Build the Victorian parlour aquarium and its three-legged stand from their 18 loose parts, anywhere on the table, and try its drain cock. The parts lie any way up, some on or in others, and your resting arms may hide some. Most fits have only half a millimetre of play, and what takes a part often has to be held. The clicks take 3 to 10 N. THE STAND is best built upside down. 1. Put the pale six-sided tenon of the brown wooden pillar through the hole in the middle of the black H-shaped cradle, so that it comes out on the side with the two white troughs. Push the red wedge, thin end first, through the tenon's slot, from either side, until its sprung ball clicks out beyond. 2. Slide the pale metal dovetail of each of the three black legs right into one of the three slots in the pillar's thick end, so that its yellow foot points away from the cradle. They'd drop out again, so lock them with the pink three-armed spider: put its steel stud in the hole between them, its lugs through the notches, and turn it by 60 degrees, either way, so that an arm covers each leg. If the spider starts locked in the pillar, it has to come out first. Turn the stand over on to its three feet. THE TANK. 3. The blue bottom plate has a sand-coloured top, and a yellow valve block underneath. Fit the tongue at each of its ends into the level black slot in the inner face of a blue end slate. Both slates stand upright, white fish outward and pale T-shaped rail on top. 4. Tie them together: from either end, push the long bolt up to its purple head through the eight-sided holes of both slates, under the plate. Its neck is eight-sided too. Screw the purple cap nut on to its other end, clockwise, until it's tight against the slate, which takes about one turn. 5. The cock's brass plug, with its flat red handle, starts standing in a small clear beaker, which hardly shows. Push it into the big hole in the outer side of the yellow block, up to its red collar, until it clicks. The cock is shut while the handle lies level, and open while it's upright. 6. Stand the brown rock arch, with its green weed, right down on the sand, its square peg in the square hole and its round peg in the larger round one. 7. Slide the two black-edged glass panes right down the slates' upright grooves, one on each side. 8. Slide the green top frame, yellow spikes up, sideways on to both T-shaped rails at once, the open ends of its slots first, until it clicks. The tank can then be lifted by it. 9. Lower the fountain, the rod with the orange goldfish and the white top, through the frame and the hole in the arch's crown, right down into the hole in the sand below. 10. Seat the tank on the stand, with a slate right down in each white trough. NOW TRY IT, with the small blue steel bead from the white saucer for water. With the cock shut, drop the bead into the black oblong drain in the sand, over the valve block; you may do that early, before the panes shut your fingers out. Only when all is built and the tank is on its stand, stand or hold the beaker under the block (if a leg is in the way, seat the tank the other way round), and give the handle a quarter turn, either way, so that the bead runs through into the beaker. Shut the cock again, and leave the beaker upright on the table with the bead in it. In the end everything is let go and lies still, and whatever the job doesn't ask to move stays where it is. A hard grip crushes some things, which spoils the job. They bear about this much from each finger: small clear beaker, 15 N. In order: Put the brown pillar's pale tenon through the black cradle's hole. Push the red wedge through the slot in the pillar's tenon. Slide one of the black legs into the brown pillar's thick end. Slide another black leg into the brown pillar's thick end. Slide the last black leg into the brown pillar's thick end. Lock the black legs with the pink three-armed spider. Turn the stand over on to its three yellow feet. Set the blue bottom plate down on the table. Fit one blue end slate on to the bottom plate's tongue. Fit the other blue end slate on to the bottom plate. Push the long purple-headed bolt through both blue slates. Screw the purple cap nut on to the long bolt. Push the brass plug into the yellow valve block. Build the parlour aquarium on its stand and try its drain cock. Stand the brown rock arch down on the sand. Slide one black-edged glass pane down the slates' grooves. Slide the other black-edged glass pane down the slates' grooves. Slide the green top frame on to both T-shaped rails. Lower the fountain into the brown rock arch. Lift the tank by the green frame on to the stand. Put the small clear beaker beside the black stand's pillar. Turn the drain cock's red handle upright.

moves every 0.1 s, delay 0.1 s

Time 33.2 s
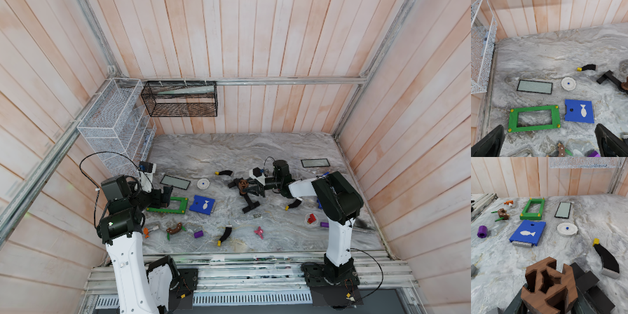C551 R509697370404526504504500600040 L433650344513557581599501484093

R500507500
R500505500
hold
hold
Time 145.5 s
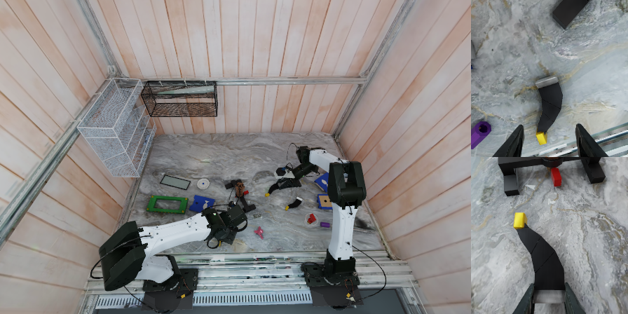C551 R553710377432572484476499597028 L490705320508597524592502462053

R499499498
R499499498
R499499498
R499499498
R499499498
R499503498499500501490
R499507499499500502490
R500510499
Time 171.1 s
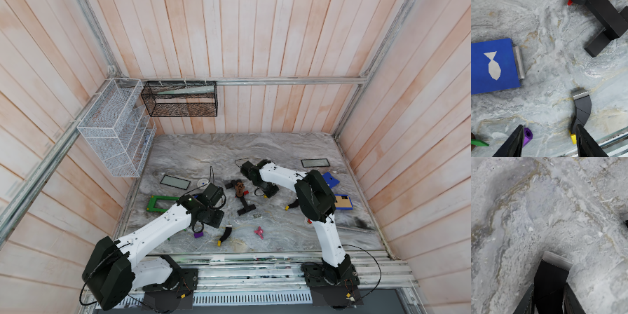C551 R547712374547585525552496415027 L477695335518594528592494462052

R494464500499490505490 L489474520508512493500
R492462500498486507490 L485470525510511492500
R492466500499488506490 L490473521510510493500
R492471500498487506490 L493472521511511494500
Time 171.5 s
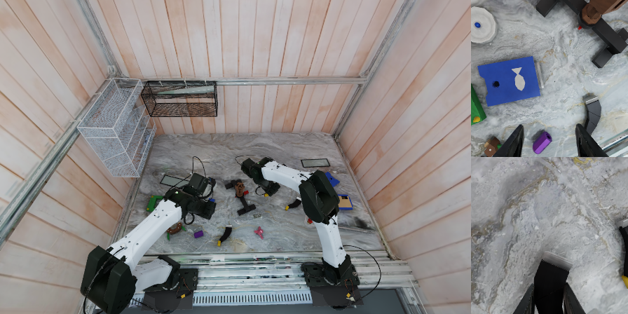C551 R546706374542587527560495420027 L470689342524591533590492457052

R493477499498486506490 L491471523513512495500
R492479499498484506490 L487466529516511495500
R492479501499487506490 L491470524514509496500
R490476504500485507490 L493469525516510496500
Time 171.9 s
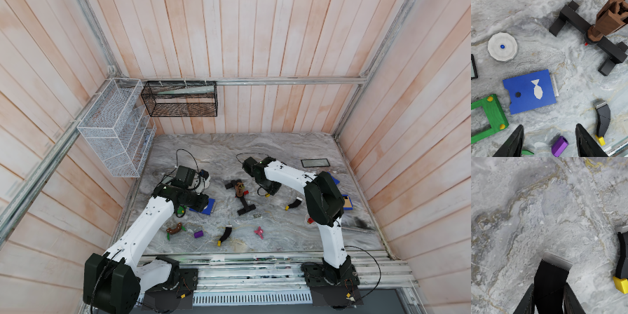C551 R546705373538588527570492429027 L464684348527588539588493453052

R489476504501482508490 L492466529518511497500
R490476503501483508490 L491466529518509497500
R489474504502480508490 L497472523515508498500
R486473506502477508490 L505482514511508498500
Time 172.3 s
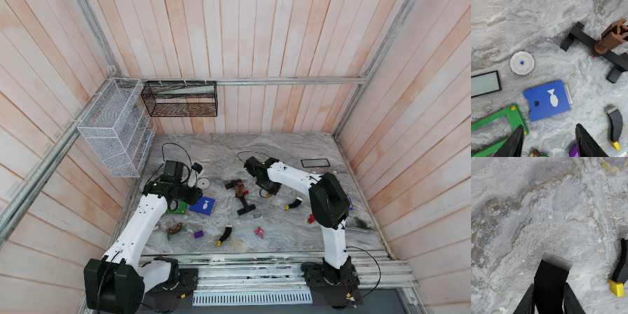C551 R544704372531590530581491442027 L460678354530583547585498448052

R486473506502474508490 L507487509508506497500
R485472506503472508490 L506488509507504497500
R485472507505471508490 L506489508506504497500
R484472507506471508490 L505489508506503497500
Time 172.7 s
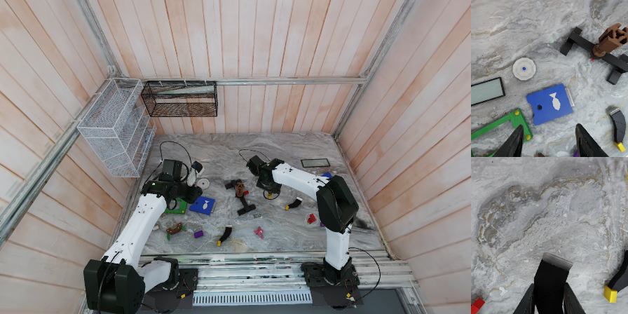C551 R542702371521592534593492465027 L460677354531583547584499446052

R482471509507471508490 L505489508506503497500
R481471510508470508490 L505489508506503497500
R481470510509470507490 L505489508506503497500
R481469510510470507490 L505489508506503497500
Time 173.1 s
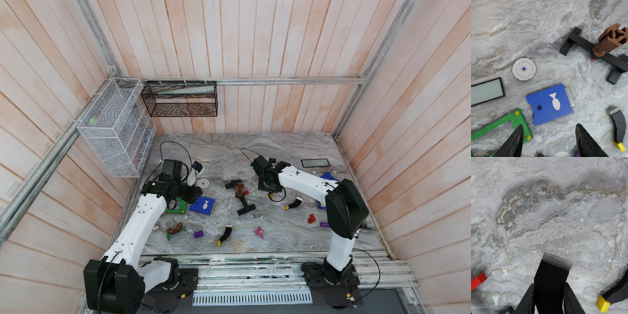C551 R540700371510592538599493492027 L460677354531583547584499445052

R480468510512470507490 L505489508506503497500
R480468511513471507490 L505489508506503497500
R480467511514471507490 L504490507505502498500
R479466512515471507490 L504491506504502498500
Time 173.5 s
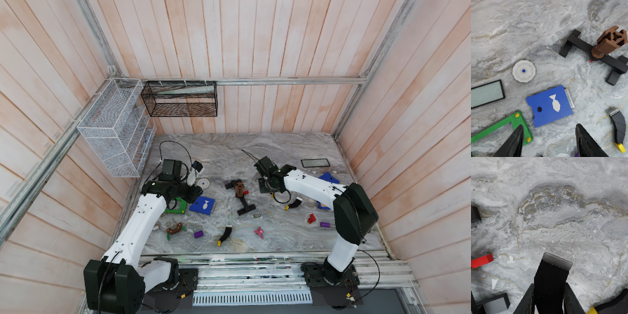C551 R538699370498591542598493519027 L460677355532582548583500445052

R479465512517471506490 L504491506504501498500
R479464512518471506490 L504491506504501498500
R479462512519471506490 L504491506504502498500
R478461513520472506490 L504491506504502498500
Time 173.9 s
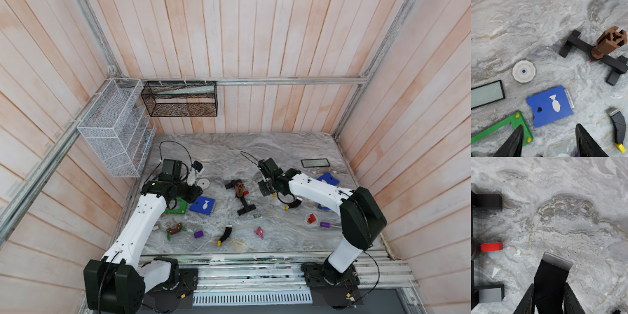C551 R536698370488588547589489544027 L460677355532582548583500445052

R478460513521472506490 L504491506504501498500
R478460512521472505490 L504491506504501498500
R478459512522473505490 L504491506504501498500
R478458513523473505490 L503491506504501498500
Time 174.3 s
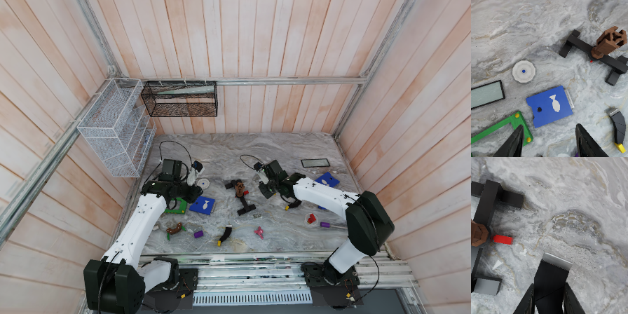C551 R533696370477583551575481563027 L461677355532582548583499444052

R478458512524473505490 L503491506504501498500
R478457512525474505490 L503492505504501498500
R478456512526474504490 L503493505503501498500
R478454512527474504490 L503493504503501498500
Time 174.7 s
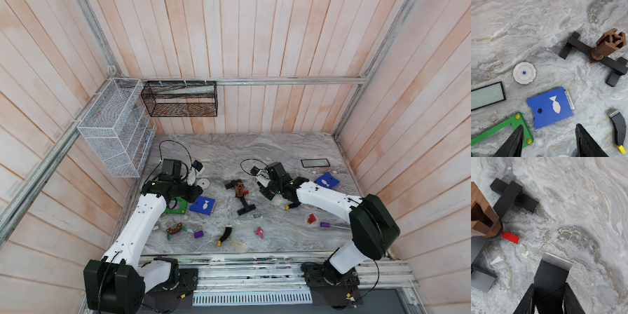C551 R531695370468578555557470576027 L461676355533581548583500444052

R479453512528475504490 L503494504503501499500
R479452512529475504490 L502494504503501499500
R479452511529476504490 L502494504503501499500
R478451511530476504490 L502494504503501499500
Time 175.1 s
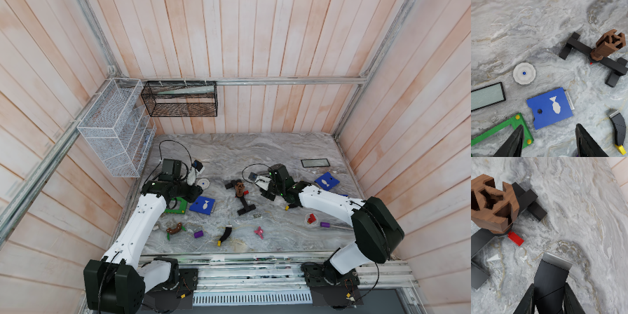C551 R529694370461572557539457581027 L461676355533581549583500444052

R479450511531477504490 L502494504503501499500
R479449510531477504490 L502494504503501499500
R480448510532478504490 L502494503
R480447509533478504490 L502495502
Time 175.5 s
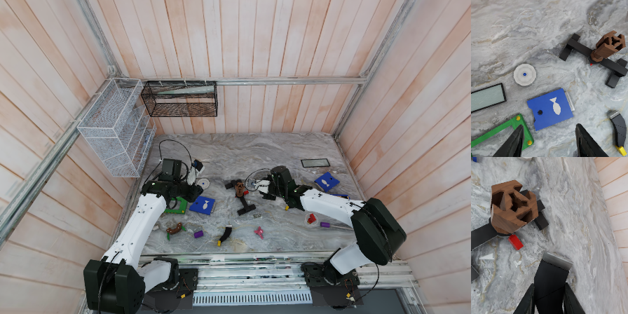C551 R526692371451563560517439578027 L461675356533580550583500444052

R480447509533479503490 L501497501
R480446508534479503490 L501498500
R481445508535480503490 L501498500
R482446507535480503490 L501498500
